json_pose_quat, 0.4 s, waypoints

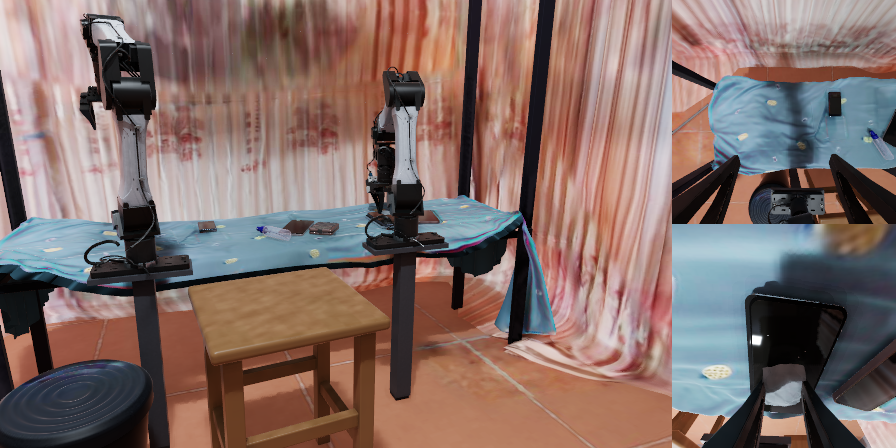R 278 -388 40, -4 1 -100, 8 -100 -1, 38. L 276 372 316, 49 2 -87, 1 -100 -2, 95. Camera -1072 228 367, 92 -31 -25, -32 -95 0
{"right": {"position": [0.278, -0.388, 0.040], "rotation": [0.005, -0.999, -0.041, 0.020], "gripper": 0.038}, "left": {"position": [0.276, 0.372, 0.316], "rotation": [0.010, -0.968, -0.005, -0.251], "gripper": 0.095}}

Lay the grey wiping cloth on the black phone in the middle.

{"right": {"position": [0.279, -0.390, 0.029], "rotation": [-0.001, -0.999, -0.047, 0.017], "gripper": 0.033}}
